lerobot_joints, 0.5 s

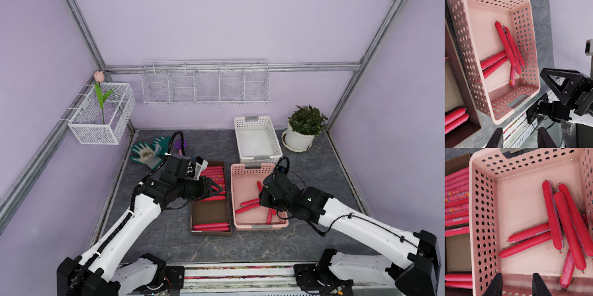R joints 49 69 56 -42 13 55, 237 -96 158, 53 26 -80, -8 -93 -36, 28. L joints -25 66 57 -39 38 -37, 231 80 219, 22 -78 -58, -16 -62 77, 32. Camera -113 67 870, 64 -1 -77, -2 -100 0
{"right_j1.pos": 48.8, "right_j2.pos": 69.4, "right_j3.pos": 55.7, "right_j4.pos": -42.2, "right_j5.pos": 13.3, "right_j6.pos": 54.6, "right_grip.pos": 30, "left_j1.pos": -24.5, "left_j2.pos": 66.1, "left_j3.pos": 57.3, "left_j4.pos": -38.9, "left_j5.pos": 38.0, "left_j6.pos": -36.8, "left_grip.pos": 34}

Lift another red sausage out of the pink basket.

{"right_j1.pos": 45.8, "right_j2.pos": 76.7, "right_j3.pos": 63.7, "right_j4.pos": -57.2, "right_j5.pos": 14.0, "right_j6.pos": 41.9, "right_grip.pos": 31, "left_j1.pos": -24.2, "left_j2.pos": 67.0, "left_j3.pos": 59.0, "left_j4.pos": -40.2, "left_j5.pos": 39.3, "left_j6.pos": -36.0, "left_grip.pos": 34}
